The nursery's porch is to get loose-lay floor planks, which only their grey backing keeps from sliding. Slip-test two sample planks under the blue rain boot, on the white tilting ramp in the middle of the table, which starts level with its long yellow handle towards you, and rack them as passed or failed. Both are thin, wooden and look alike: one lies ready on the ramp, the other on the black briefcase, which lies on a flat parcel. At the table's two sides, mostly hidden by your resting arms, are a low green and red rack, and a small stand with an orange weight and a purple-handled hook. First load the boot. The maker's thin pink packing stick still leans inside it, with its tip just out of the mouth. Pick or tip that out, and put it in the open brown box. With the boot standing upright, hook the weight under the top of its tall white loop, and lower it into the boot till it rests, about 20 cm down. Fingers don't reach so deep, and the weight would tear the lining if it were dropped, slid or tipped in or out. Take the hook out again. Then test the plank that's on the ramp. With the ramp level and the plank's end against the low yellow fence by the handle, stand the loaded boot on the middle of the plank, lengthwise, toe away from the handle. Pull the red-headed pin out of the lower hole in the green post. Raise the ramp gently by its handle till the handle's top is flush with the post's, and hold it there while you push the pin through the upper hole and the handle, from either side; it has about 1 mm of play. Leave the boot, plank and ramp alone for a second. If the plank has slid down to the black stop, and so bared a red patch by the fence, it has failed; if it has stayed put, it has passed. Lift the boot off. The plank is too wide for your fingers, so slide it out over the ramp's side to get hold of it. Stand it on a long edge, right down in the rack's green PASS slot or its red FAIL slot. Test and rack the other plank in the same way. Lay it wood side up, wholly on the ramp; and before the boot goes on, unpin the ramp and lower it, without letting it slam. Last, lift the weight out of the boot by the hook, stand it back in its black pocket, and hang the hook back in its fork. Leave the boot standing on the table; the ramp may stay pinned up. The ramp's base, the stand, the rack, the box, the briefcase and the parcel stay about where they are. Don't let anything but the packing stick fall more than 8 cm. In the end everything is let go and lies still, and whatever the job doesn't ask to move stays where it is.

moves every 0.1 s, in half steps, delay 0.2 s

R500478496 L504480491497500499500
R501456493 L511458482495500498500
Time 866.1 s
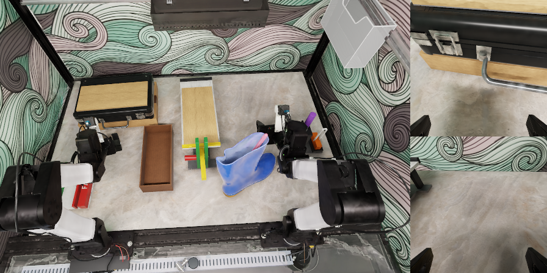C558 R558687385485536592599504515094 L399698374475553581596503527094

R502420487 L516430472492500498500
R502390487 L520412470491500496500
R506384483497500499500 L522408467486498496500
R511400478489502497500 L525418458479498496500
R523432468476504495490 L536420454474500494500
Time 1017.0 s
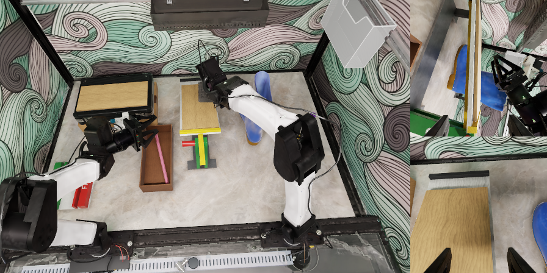C558 R503669405491573568600508506056 L458669370574522564506404526058

R497514499
R495526496
R495528496
R499534494
R496532493
R494526494
R494524494
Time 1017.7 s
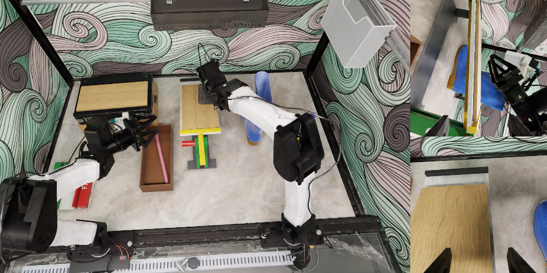C558 R504673405491573568600507505056 L458669370574522564506404526058

R494520494
R496522493
R495522491
R493520492
R493518492
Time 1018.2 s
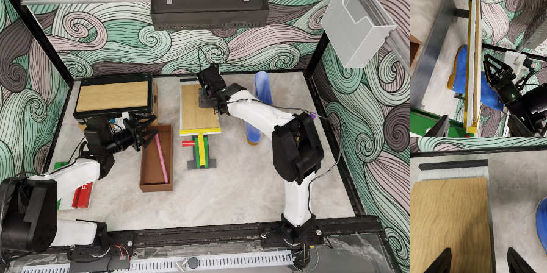C558 R504677404492573567600507505056 L458669370574522564506404526058

R496514493
R497510495
R497506495
R497506495
R499506494
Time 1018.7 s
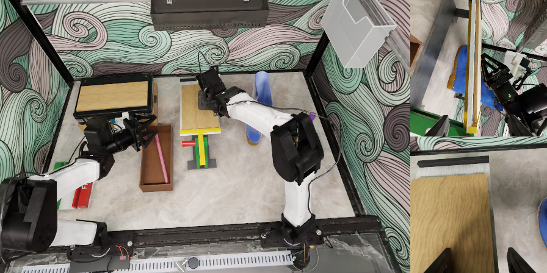C558 R503678404491573568600507505056 L458669370574522564506404526058

R498506492
R498506492
R500506491
R501506490
R501506490
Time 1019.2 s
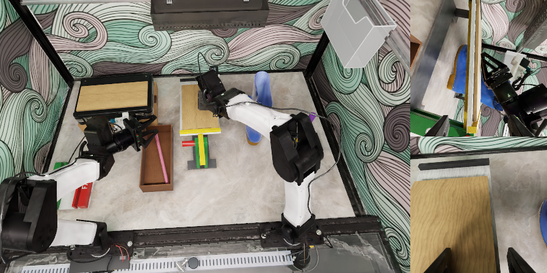C558 R503679404492571570600507504056 L458669370574522564506404526058

R501506490
R501506490
R501504490
R501506490
R502506492
R502506492
R502506495
R502506495
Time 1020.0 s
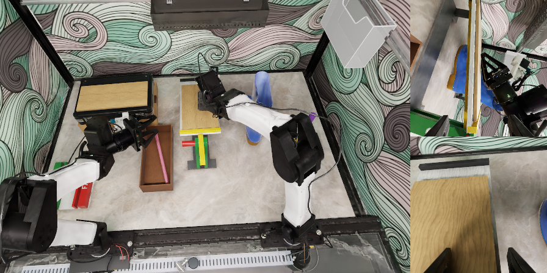C558 R503678404492571570600508504056 L458669370574522564506404526058

R500504496
R501504497
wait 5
R492502498
R481502499
R471500498
R460502498
R453504502
R450506510
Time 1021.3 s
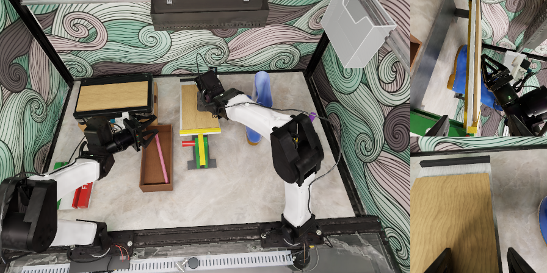C558 R502678402492572569600506505056 L458669370574522564506404526058

R451508514503504505500
R445508513503504505500
R454508512504502507500
R454508512504502507500
R457508513504502507500
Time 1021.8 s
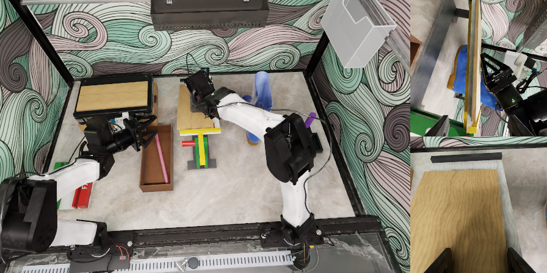C558 R496678401494573568600504505056 L458669370574522564506404526058

R452508513502500508500
R457508513502500508500
R459508512502500508500
R459508512504500507500
R454508512504500507500
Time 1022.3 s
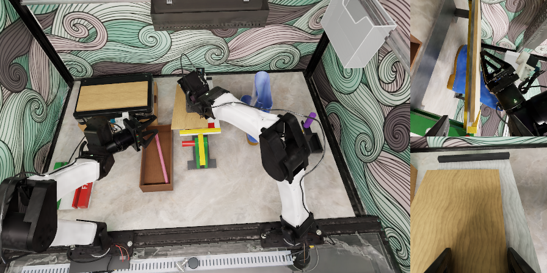C558 R493678401495573568600503504056 L458669370574522564506404526058

R451508511504500507500
R457508513505500509500
R463508512503500510500
R468508513503500510500
R468508513503500510500
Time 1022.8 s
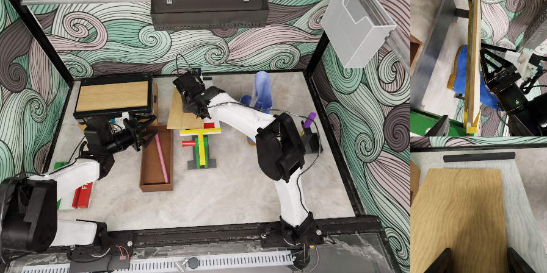C558 R490678401495573568600503504056 L458669370574522564506404526058

R468508513503500510500
R468508513503500510500
R472508511504500507500
R476506511504498507500
R476506511504498507500
R480506509503498505500
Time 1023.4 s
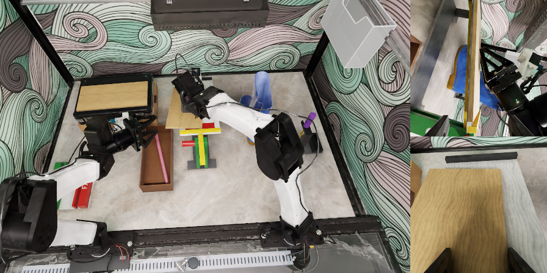C558 R489678401495573568600504504056 L458669370574522564506404526058

R488506507
R491504505
R495504503
R497504502
hold
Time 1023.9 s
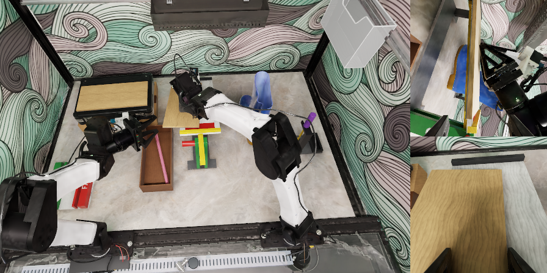C558 R487678402492572569600506504056 L458669370574522564506404526058

hold
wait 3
R514502501
R526500501
R536498503
R549498502
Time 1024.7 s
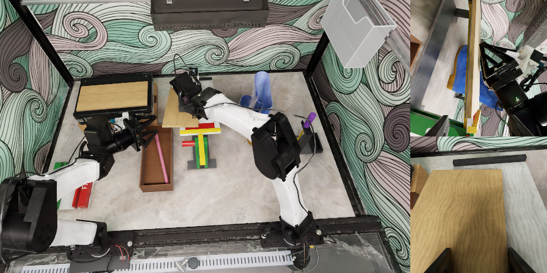C558 R486678402492571570600507505056 L458669370574522564506404526058

R547496498
R542496497497502495500
R543472503498502492500
R548450507497504490500
R556420498497504490500
